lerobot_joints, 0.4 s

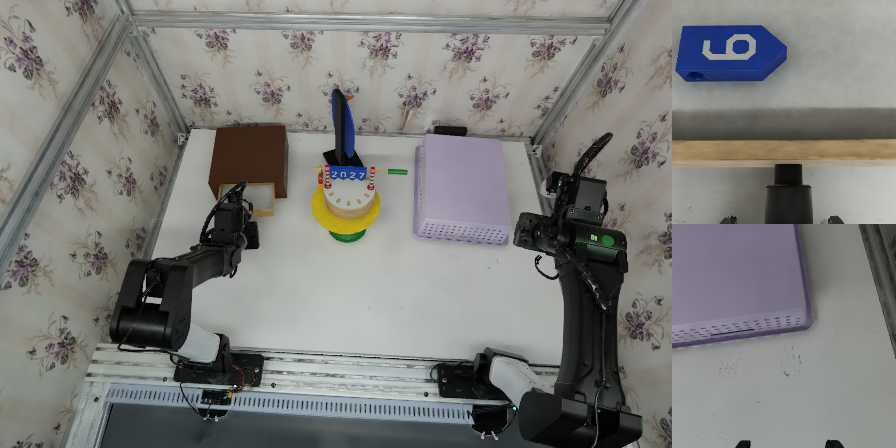R joints -12 64 73 -65 1 0, 263 -358 257, 55 -12 -83, -21 -98 0, 32. L joints -3 87 31 9 -6 -6, 359 299 45, 69 7 -72, 10 -100 0, 39. Camera -140 16 950, 50 3 -86, 5 -100 -1
{"right_j1.pos": -11.6, "right_j2.pos": 64.3, "right_j3.pos": 72.9, "right_j4.pos": -65.4, "right_j5.pos": 1.3, "right_j6.pos": 0.5, "right_grip.pos": 36, "left_j1.pos": -3.2, "left_j2.pos": 86.6, "left_j3.pos": 31.2, "left_j4.pos": 8.9, "left_j5.pos": -6.4, "left_j6.pos": -6.4, "left_grip.pos": 43}

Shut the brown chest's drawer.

{"right_j1.pos": -11.6, "right_j2.pos": 64.3, "right_j3.pos": 72.9, "right_j4.pos": -65.4, "right_j5.pos": 1.3, "right_j6.pos": 0.5, "right_grip.pos": 36, "left_j1.pos": -2.3, "left_j2.pos": 94.7, "left_j3.pos": 40.9, "left_j4.pos": 12.0, "left_j5.pos": -5.9, "left_j6.pos": -5.1, "left_grip.pos": 43}
